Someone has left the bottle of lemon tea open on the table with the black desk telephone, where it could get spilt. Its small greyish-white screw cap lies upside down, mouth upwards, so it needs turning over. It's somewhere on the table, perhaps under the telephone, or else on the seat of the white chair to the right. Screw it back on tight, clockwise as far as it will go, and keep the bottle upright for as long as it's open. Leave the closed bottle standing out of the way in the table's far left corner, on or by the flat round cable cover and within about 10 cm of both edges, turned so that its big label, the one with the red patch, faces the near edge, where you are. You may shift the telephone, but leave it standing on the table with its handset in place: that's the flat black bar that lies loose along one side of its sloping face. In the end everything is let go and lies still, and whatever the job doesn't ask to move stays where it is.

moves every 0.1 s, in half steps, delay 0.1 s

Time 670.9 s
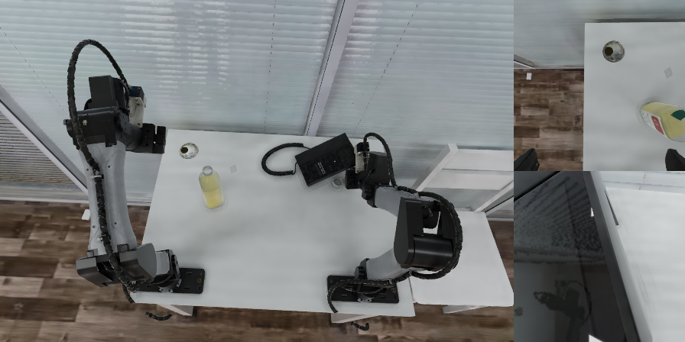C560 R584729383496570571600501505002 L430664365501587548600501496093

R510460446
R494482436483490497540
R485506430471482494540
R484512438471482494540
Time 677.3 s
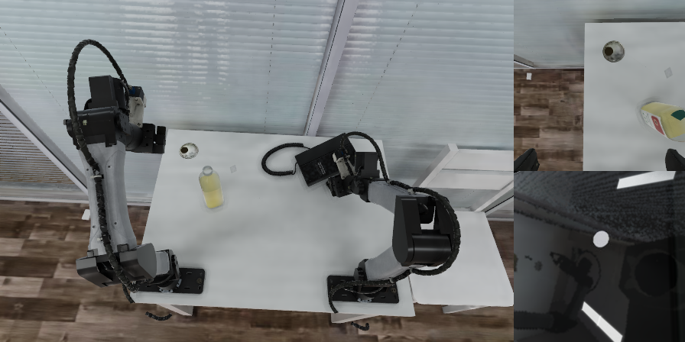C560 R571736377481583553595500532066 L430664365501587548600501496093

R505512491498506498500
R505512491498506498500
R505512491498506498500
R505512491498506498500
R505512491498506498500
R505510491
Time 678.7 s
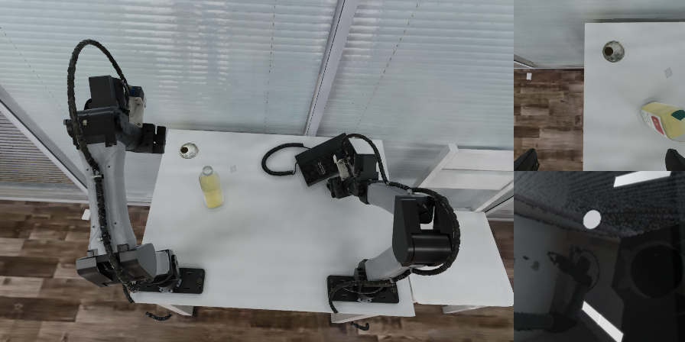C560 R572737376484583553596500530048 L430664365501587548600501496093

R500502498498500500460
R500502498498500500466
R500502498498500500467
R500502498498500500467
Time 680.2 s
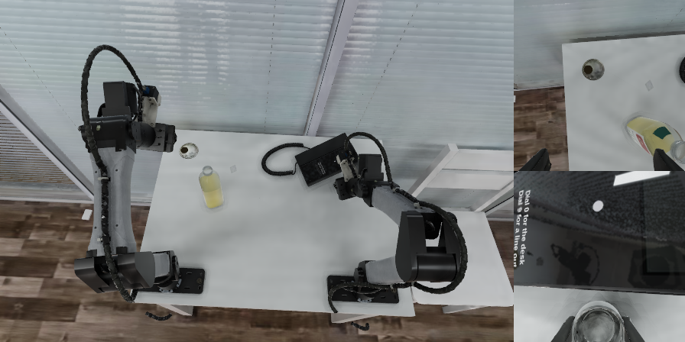C560 R573729370483584552596501529034 L443668374518579559598493480076

R440386467487498547490 L629458563561548460500
R409378474482498568490 L636452543560552458500
R392378471476500579490 L640446526560556458500
R377380465473500587490 L638440502560558458500
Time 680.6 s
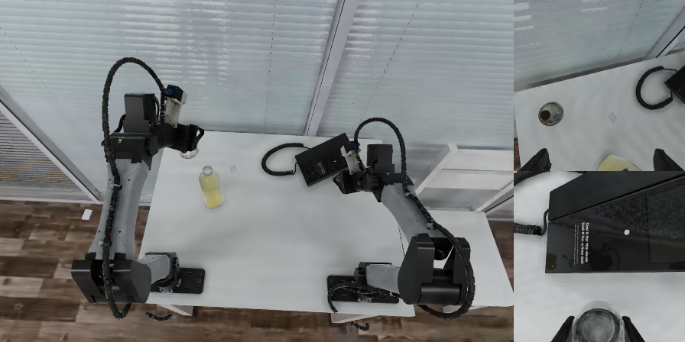C560 R564712368464580548593526527034 L462668380546558567588483455076

R370374462474500591490 L635436485560562458500
R371366464474500593490 L627438460558564458500
R374358469477502595490 L620438442557566461500
R377352475478502593490 L609444420555566463500
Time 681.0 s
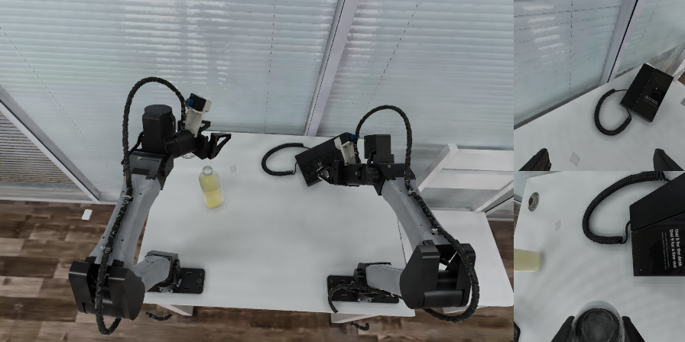C560 R543696363431562537571569516034 L483666374576530557564482425076

R381348478482502592490 L600448405553568465500
R392350485487502587490 L585454399550564470500
R403360487488502581490 L575458401546560472500
R415374489490502575490 L565462425537544480500
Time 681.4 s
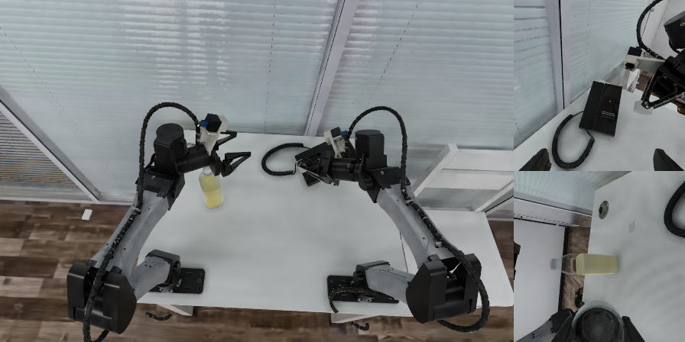C560 R528682361414539534543590506034 L495665362592512538539489409076

R422376492491502570490 L557466449530532485500
R432378493496504565490 L538470474520518489500
R440378493499504561490 L523482490511508492500
R463396498506506548490 L512492496505504495500
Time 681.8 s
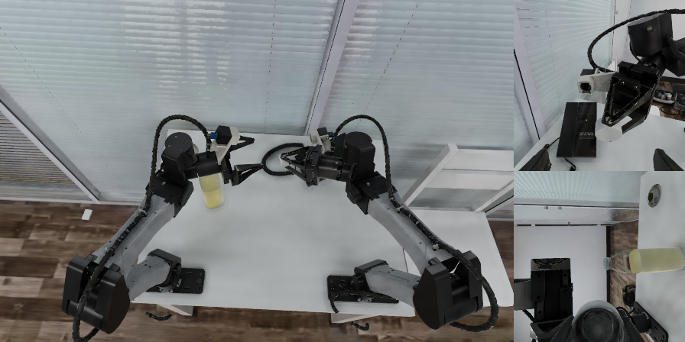C560 R515671358406516531515599495034 L502661356596503527527498404076

R482418503510508535490 L506496497
R497444507510508523490 L504498499
R503462506510506515490
R505472503511504508490 L504502499
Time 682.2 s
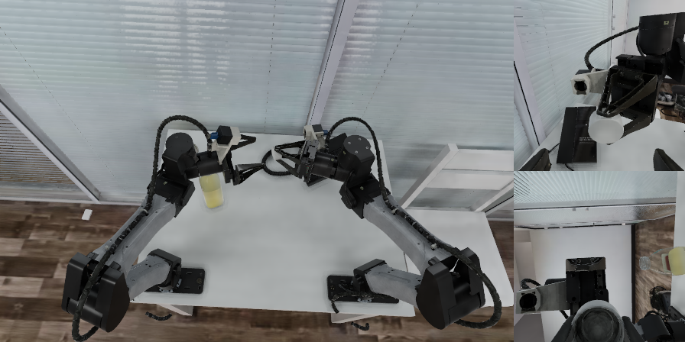C560 R512663359406504533502600494034 L503660356596501526526500404076

R504478501511504506490
R504480501511504504490
R504482501513504504490
R504482499513502504490
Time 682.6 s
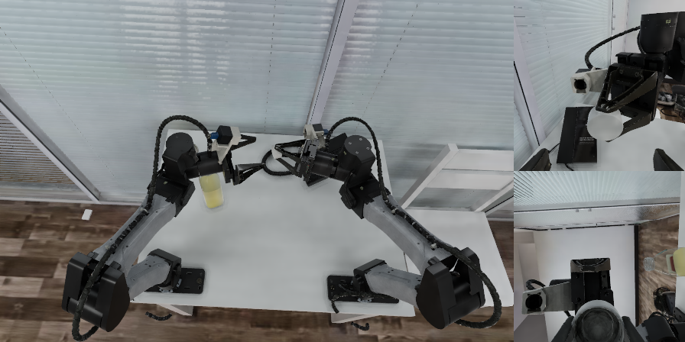C560 R512663359406504533502600493034 L503660356597501526526500403076

R504482499513502504490
R504482499513502504490
R504482499513502504490
R504482499512502502490
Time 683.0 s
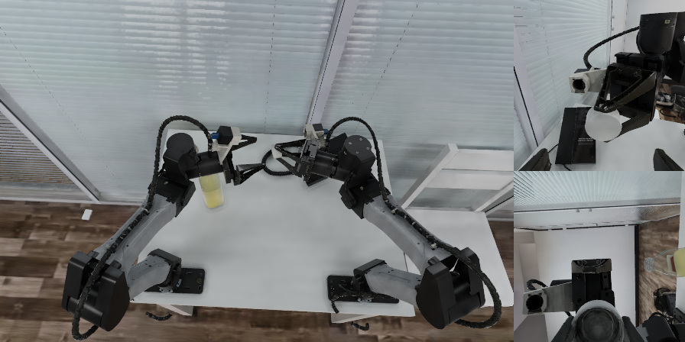C560 R512662359406503533501600494034 L503661356597501526526499403076

R504484499512502502490
R504484499512502502490
R504484499512502502490
R504484499512502502490
R504484499512502502490
R504484499511502502490
R504486499511502502490
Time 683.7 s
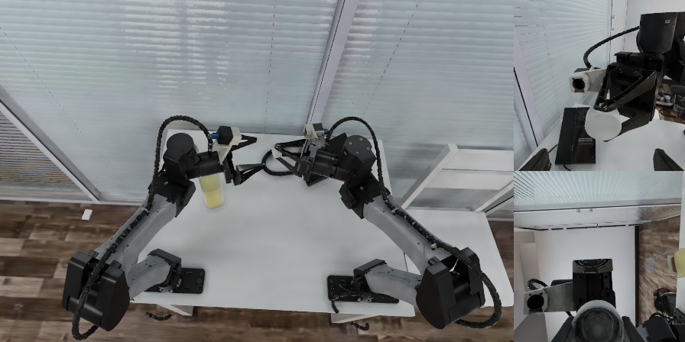C560 R512662359406503533501600495034 L503661356597501526526499403076

R504488499509502503490
R504490499506502501490
R504492497506502501490
R504492497
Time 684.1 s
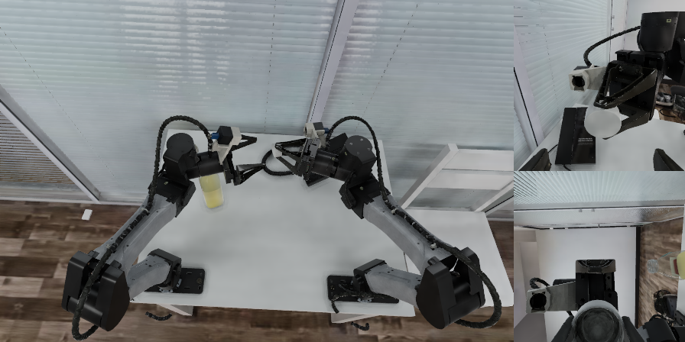C560 R512661359406502533501600496034 L503661356597501526526499403076

R504492497
R504492497
R504492497
R504492497 L508500501
R502492498 L516498501
R504492497 L529496506
R502492498 L534490511
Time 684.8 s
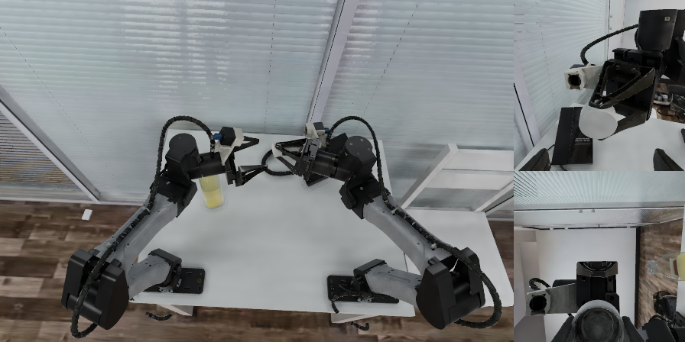C560 R513661359406501534501600497034 L506662355597502524524498403076

R502494498 L530482513
R502494498 L525472516508494497500
R502494498 L519466515510494496500
R502494498 L519468515510494496500
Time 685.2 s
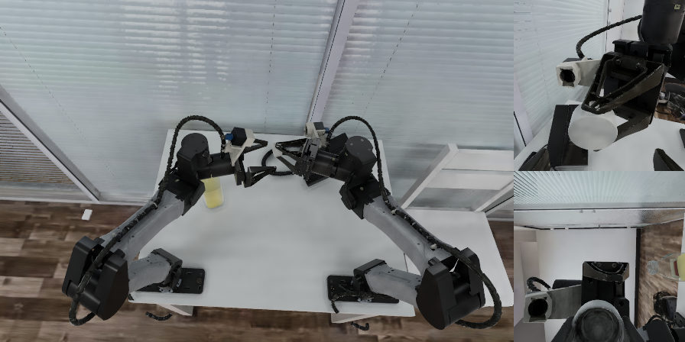C560 R513661359406501534501600498034 L511664356597504524524496403076

R502494498 L514470514508496497500
R502494498 L514472512508496497500
R502496498 L514472512508496497500
L511472508507498495500
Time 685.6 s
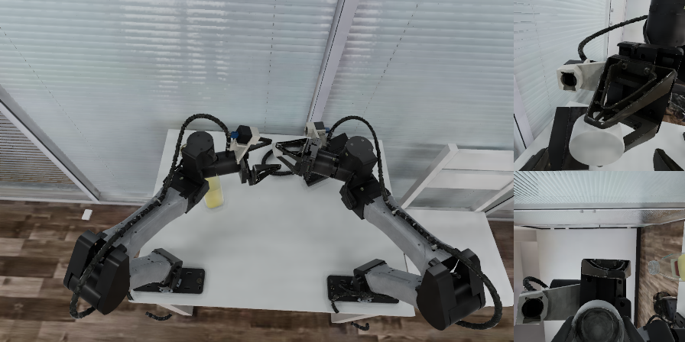C560 R513660359406501534500600499034 L513664357597504524525496403076

L507472509507498495500
L503472508509498494500
L503472506509498494500
L503472506508498497500
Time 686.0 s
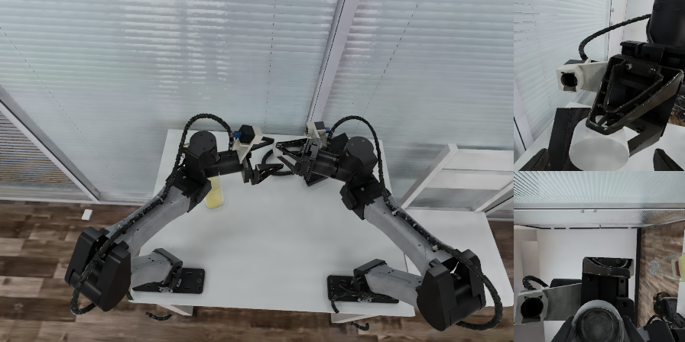C560 R513660359406501534500600499034 L514663358597504525525497403076

L503474506508498497500
L501474506506498497500
L501476504506498497500
L501474504506498497500
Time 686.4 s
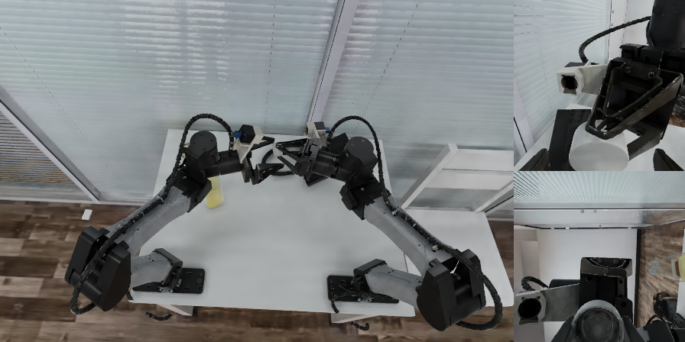C560 R513660359406501534500600499034 L515663358597504525525497403076

L501476504506498497500
L501476504506498497500
L501476504506500497500
L501476504506500497500
L501476504506500497500
L501476504506498497500
L501476504506498497500
L501476504506498497500
L501476504506500497500
L499476504506500497500
L499476504506500497500
L499476504506498497500
L499474504506498497500
L499476504506498497500
L499476504506500497500
L499476504506500497500
L499476504506500497500
L499476504506498497500
L499474504506498497500
L499480504506498497500
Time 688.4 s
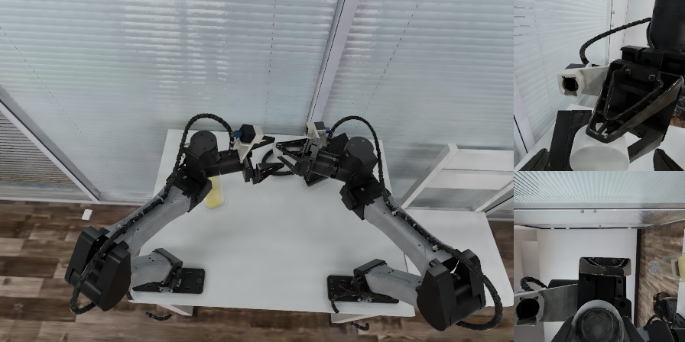C560 R513660359406501534500600499034 L515662358597503525525498403076

L499484504
L498484502
L498484502
L498486502
L498484502
L498484502
L498484502
L498484502
L498484502
L498486502
L500490502
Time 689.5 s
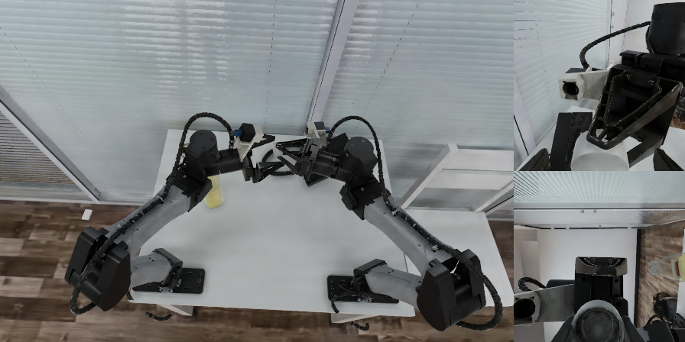C560 R513660359406501534500600499034 L515661358597502525525498403076

L500494500
L500496500
L498496502
L498496502
L498496502
L500496500
L500496500
L500496500
L498496500502500500460
L498496502502500500460
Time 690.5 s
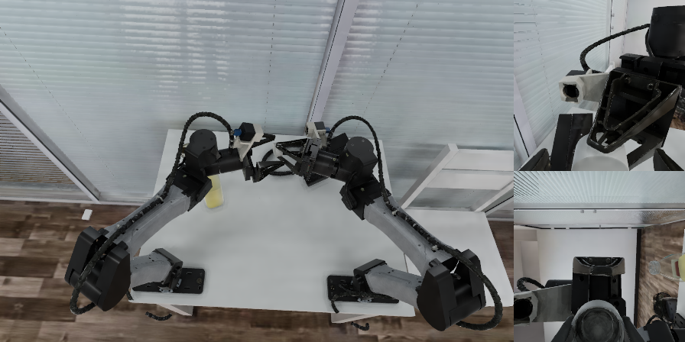C560 R513660359406501534500600499034 L515661358597502525525498403057

L500496500502500500460
L500496500502500500463
L500498500500500500466
L500498500500500500467
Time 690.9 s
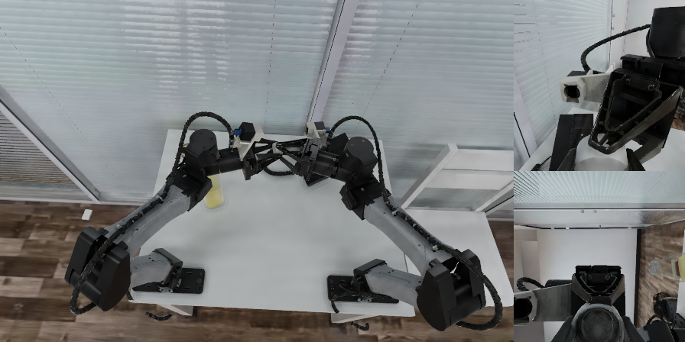C560 R513660359406501534500600499034 L515660358597502526526499403034

L500498500500500500467
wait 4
R500500500500500500533
R500500500500500500533
R500500500500500500529
hold
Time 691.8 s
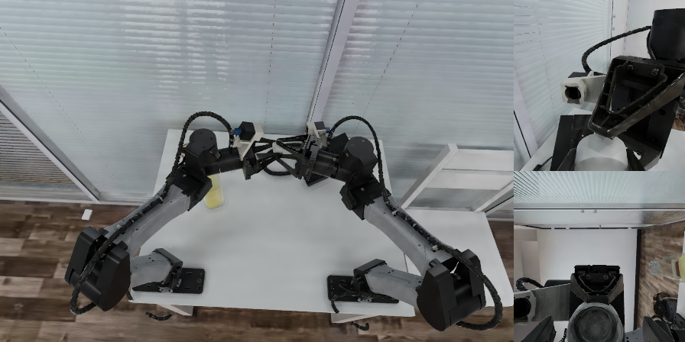C560 R513660359406500534500600499066 L515660358597501526526499403034

L500504498
L500504498
L500504498
L500504498
L500504500
R519500493 L500504500
R537500488 L500504500
R555514477508498497500 L494502501492494499490
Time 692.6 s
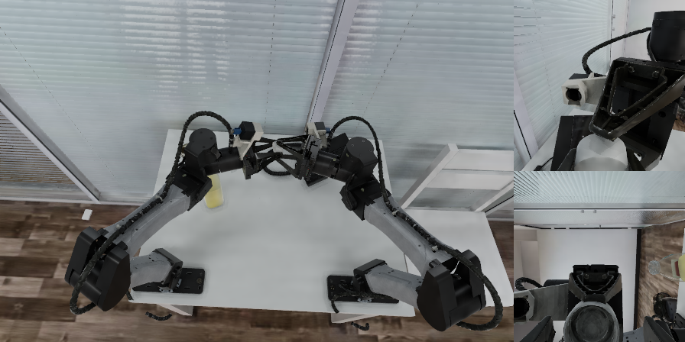C560 R515661359406500535500600499066 L515660358597501526526499403034

R564528472517496493500 L488502502486488498490
R540564469534494484518 L474498502469472495490
R512584474549492478518 L464498504454460491490
R476586479560492472510 L457506507442450489490
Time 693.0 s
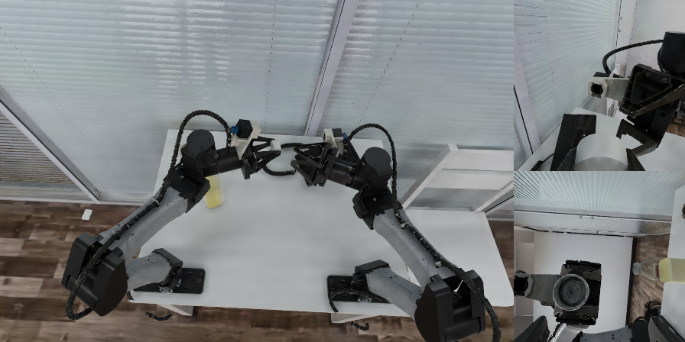C560 R524669356408502538506599510083 L512656358594501534534491407034

R455576485568494469500 L450520514431442489490
R437566488572498468500 L447534523423438490490
R437564496572504468500 L445536525421436490490
R438564504572510468500 L441528525423434490490
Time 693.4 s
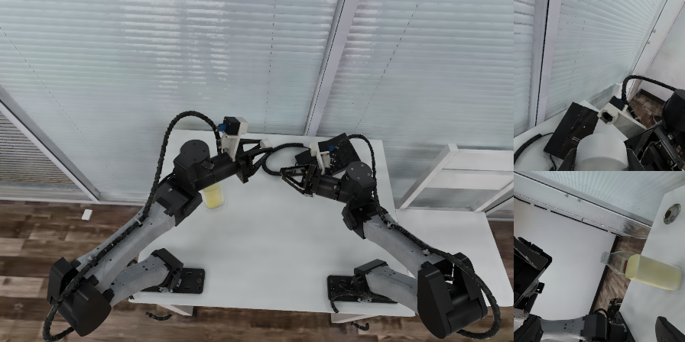C560 R515683351406506533520590538084 L506656358583509556555462425034

R439562510572514468500 L439524522425432488490
R439562512572514468500 L434528519425432490490
R441560513572514470500 L432534517425432490490
R443558513574516470500 L431542515425430490490
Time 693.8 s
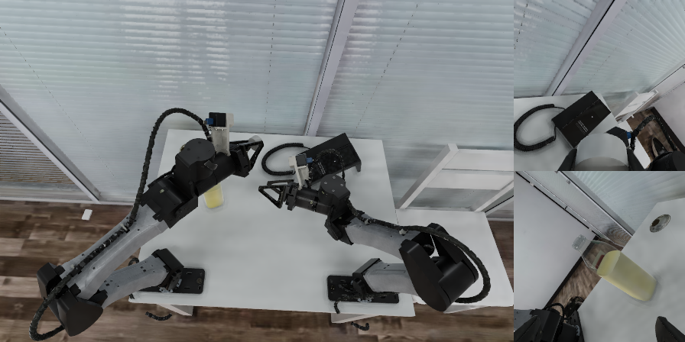C560 R504697350408512537534570562084 L499654360565525572567437461034

R441556513575514472500 L433552513424432492490
R441550511575514474500 L434558506424432492490
R441548513573514474500 L432560503424432492490
R439540514573514476500 L431562499426434491490
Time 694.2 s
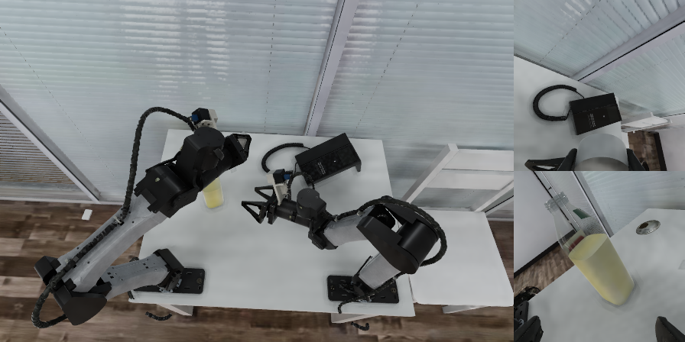C560 R494712349411517543546541579084 L491656362544547576568427506034

R433532515574512478500 L430562495426434491490
R433518523567512485500 L430564493426434493490
R437512526557510489500 L428564491426434493490
R452496530540508496500 L429566485424436494490
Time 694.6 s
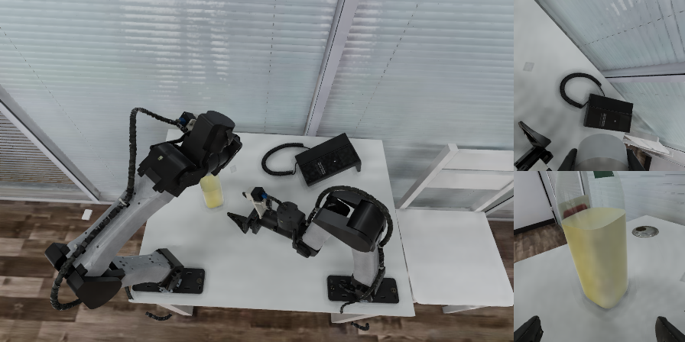C560 R484721349415515550551509585084 L484661363527568568554431548034

R464490526524506500500 L432568480424436492490
R478488518512504502500 L437568475423438490490
R485496508506502501500 L441568471423440490490
R490506502 L444568468425444490490
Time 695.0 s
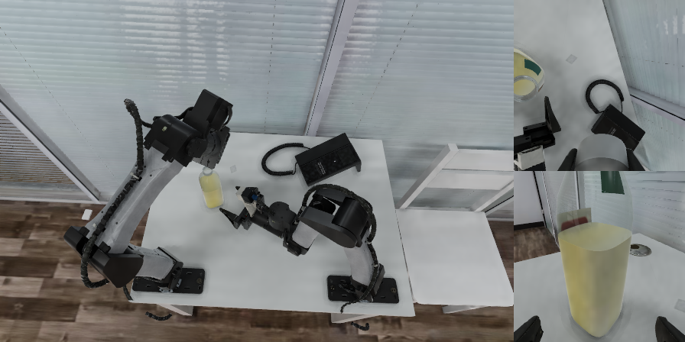C560 R481719353416510553554500584084 L475667365513586549530450581034

R490508500 L450564467428448491490
R490508500 L464560465439460496490
R490506500 L476556465447472500490
R489506498 L486544466462484502490
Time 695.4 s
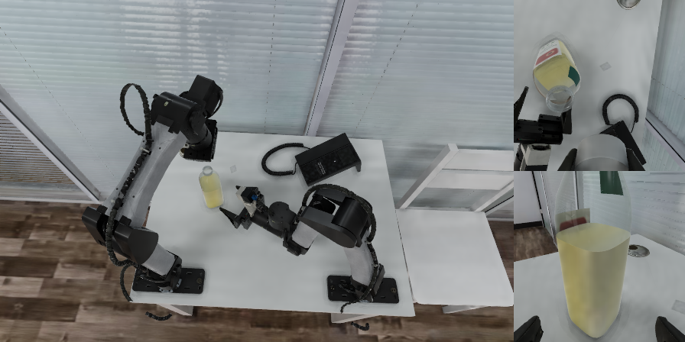C560 R481719353416510554554499584084 L469675364509596527509473596034

R489506498 L489534471472490502490
R489506498 L490522477480494503490
R489506498 L491518479485496504490
R489506498 L489518481485496504490
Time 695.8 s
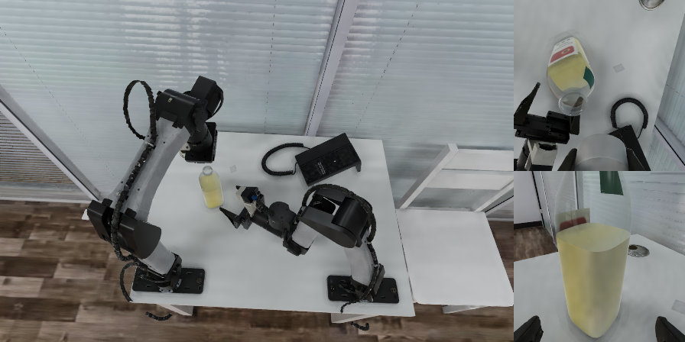C560 R480719353416510554554499584084 L469677363509597521506478597034

R492506499 L489518481485496504490
R494502501 L489518481485496504490
L489518483485496504490
L489518483486496504490
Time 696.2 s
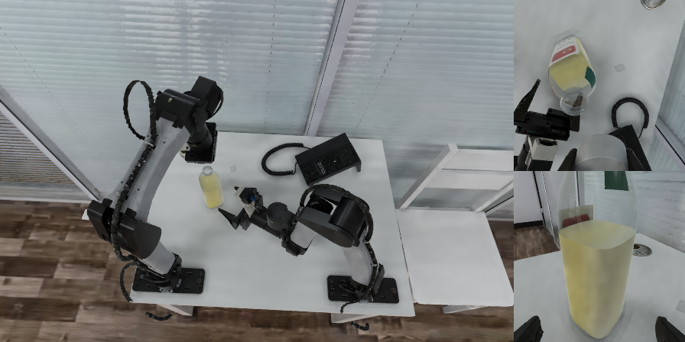C560 R480720353416510553553499585084 L469677363510597521506478597034

L489518483487496506490
L489518483487496506490
L487518484487496506490
L487518484487496506490
L489518483487498506490
L487518484487496506490
L487518484487498506490
L489518483487498506490
L489518483487498506490
L489518483487496506490
L489518483487498506490
L489518483487498506490
L487518484487498506490
L487518484487498506490
L489518483487498506490
L489518483487498506490
L487518484487498506490
L487518484487498506490
L489518483487498506490
L489518483487496506490
L487518484487496506490
L487518484487498506490
L489518483487498506490
L489518483487498506490
L489518483487498506490
L487518484487498506490
L487518484487498506490
L490518485487498506490
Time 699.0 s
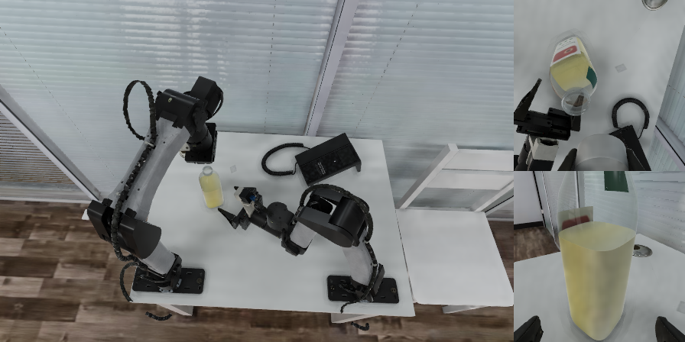C560 R479720353416510553553500585084 L469677362509597520506479598034

L490516487488498504490
L490516487488498504490
L490516487488498504490
L492516487488498504490
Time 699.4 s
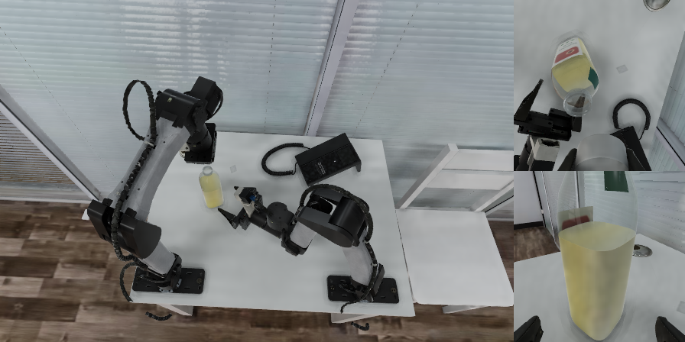C560 R479720353416510553553500585084 L469677362509598520505480598034

L492516487488498504490
L492516487488498504490
L492516487488498504490
L492516487488498504490
L492514489490498504490
L495510493492498503490
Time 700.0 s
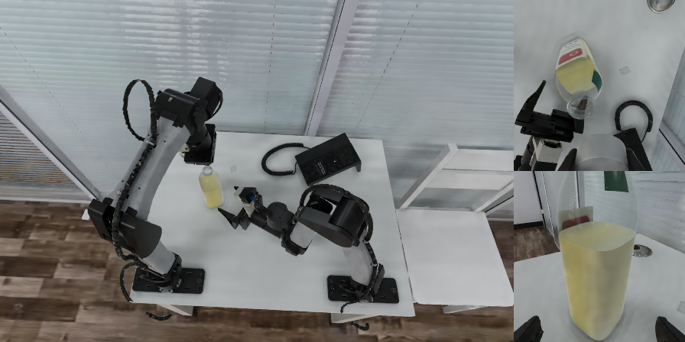C560 R479720353416510553553500585084 L468678361508598517505483598034

L497506496
hold
hold
hold
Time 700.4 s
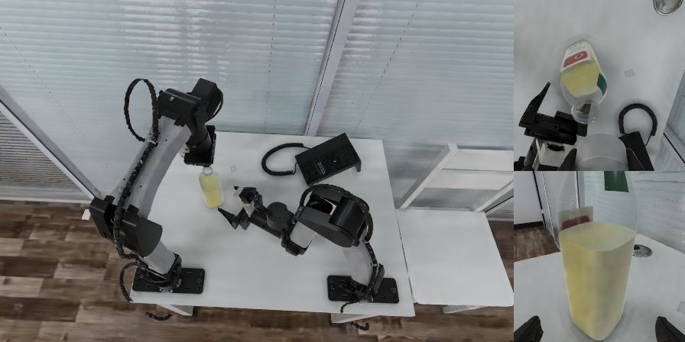C560 R479720353416510553553500585084 L468679361507599515505484599034

hold
L499504496
L497508496496500503490
R492502503 L497518492492500503490
R483502509 L496524490490500504490
R465504520 L494528491489500506490
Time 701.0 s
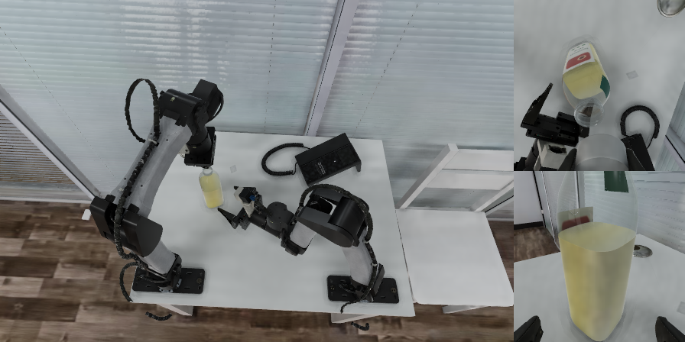C560 R477719354416508553553500585084 L467682360506599511505488599034

R451508526 L497528492489500506490
R463514520 L497518496492500503490
R468522517495502493500 L497514496494500503490
R474526516495502493500 L500512498496500503490
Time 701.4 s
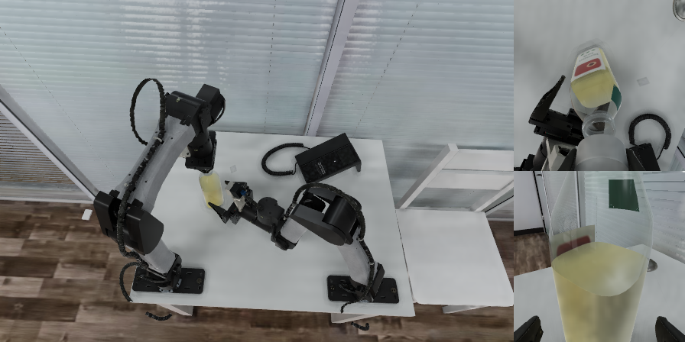C560 R471718357416506553553500585084 L467685359504600507505492600034

R478522514495502493500 L500510498
R482520513495500493500 L500514500496500503490
R484520513495500493500 L500514502494500503490
R485518510495500495500 L500512502
